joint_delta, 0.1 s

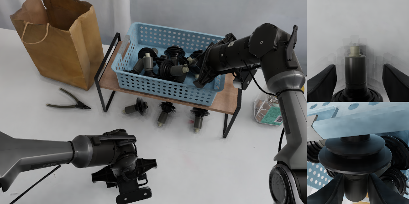R joints -2 122 -119 30 65 115, 489 -67 241, 35 56 -75, -92 36 -16, 26. L joints -41 107 -60 3 47 102, 218 61 34, 4 3 -100, -46 89 1, 55. Camera 22 -62 729, 55 13 -82, 24 -97 0

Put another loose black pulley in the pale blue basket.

R500516511494488498474 L502517505501472492501
